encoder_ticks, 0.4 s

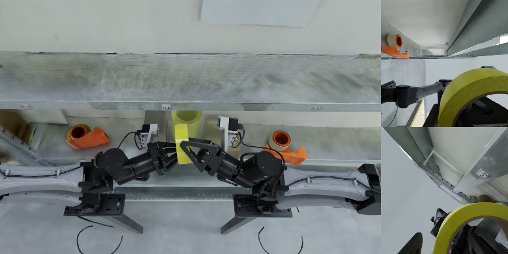R joints 82 40 27 33 15 53, 77 -21 379, 37 87 31, 59 4 -81, 55. L joints -81 49 25 27 -14 -91, 98 -12 297, 39 -92 4, -1 4 100, 19. Camera -165 -22 869, 51 -2 -86, 0 -100 2
2985,2506,2357,2419,2219,2649,55,1130,2607,2338,2350,1894,1016,19

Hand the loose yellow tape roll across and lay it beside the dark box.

2988,2497,2349,2415,2217,2658,56,1130,2608,2338,2350,1894,1011,0
